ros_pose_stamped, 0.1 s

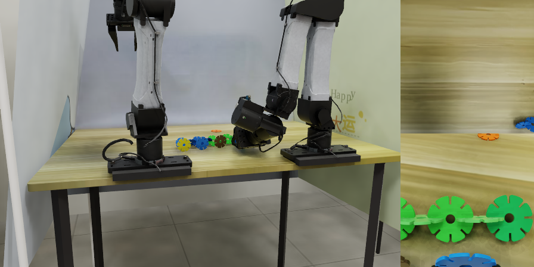R 157 -60 20, 90 14 -41, 16 -99 1, 38. L 277 265 302, 44 -2 -90, -2 -100 2, 50. Camera -812 306 262, 95 -24 -21, -24 -97 0
right_pose: {position: {x: 0.1574, y: -0.0597, z: 0.0196}, orientation: {x: -0.837, y: -0.073, z: -0.541, w: 0.039}}
right_gripper: {position: 0.0380}
left_pose: {position: {x: 0.2767, y: 0.2645, z: 0.3022}, orientation: {x: 0.974, y: -0.009, z: 0.226, w: 0.010}}
left_gripper: {position: 0.0505}

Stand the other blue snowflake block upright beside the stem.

right_pose: {position: {x: 0.1582, y: -0.0598, z: 0.0215}, orientation: {x: -0.834, y: -0.070, z: -0.546, w: 0.040}}
right_gripper: {position: 0.0348}
left_pose: {position: {x: 0.2765, y: 0.2645, z: 0.3024}, orientation: {x: 0.974, y: -0.009, z: 0.227, w: 0.010}}
left_gripper: {position: 0.0509}
